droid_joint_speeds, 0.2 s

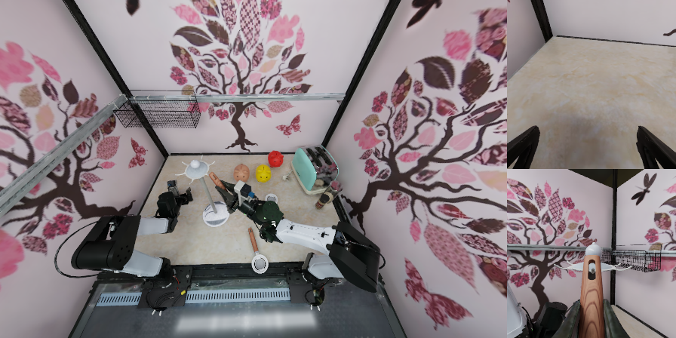R joints 55 81 39 68 -4 0, 233 47 359, 46 78 41, 85 -52 3, 22. L joints -1 91 21 48 -9 -3, 387 335 84, 91 17 -37, 18 -98 -2, 95. Camera -58 -59 799, 64 -2 -77, -2 -100 0

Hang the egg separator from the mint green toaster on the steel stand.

[0.00, 0.05, 0.04, 0.01, 0.00, 0.00, 1.00, 0.00, 0.00, 0.00, 0.00, 0.00, 0.00, 0.00]
